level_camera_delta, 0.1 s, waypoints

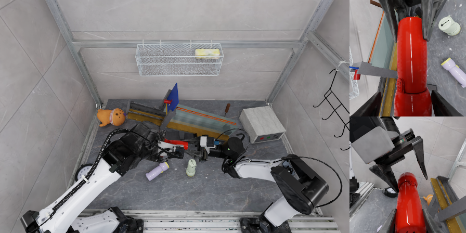R 36 623 361, -98 -18 5, 10 -28 96, 36. L -48 605 367, 36 70 62, -12 69 -71, 72. Camera 896, 0 77 63, 100 0 0

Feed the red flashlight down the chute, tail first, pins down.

R500507506494502497464 L496513501500502506501
